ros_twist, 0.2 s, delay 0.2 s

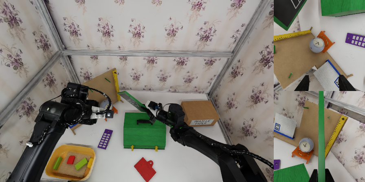R 387 4 269, 54 84 -6, 80 -49 33, 8. L 303 229 328, 57 -17 -80, -81 6 -59, 45. Camera -55 17 851, 69 4 -72, 5 -100 -1

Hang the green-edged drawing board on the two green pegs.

right_twist: {linear: {x: 0.028, y: 0.091, z: -0.032}, angular: {x: -0.09, y: -0.45, z: 0.49}}
right_gripper: {position: 0.000}
left_twist: {linear: {x: 0.030, y: -0.033, z: 0.004}, angular: {x: -0.02, y: 0.02, z: -0.07}}
left_gripper: {position: 0.044}
